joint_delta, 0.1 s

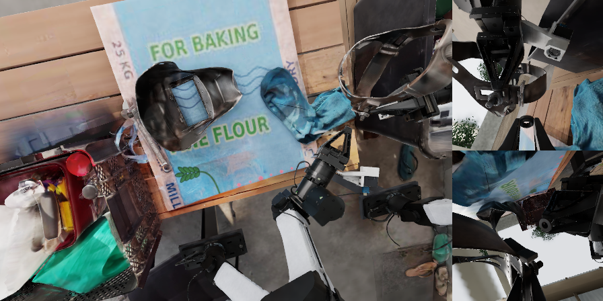R joints 3 115 90 -72 -72 104, 355 -134 184, -8 95 -30, -93 3 35, 10. L joints -58 117 43 75 -16 64, 306 -91 139, 74 -67 1, -28 -32 -90, 17. Camera 432 235 623, -19 -6 -98, -23 -97 10

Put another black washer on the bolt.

R505502497501499502490 L504494508570483486497
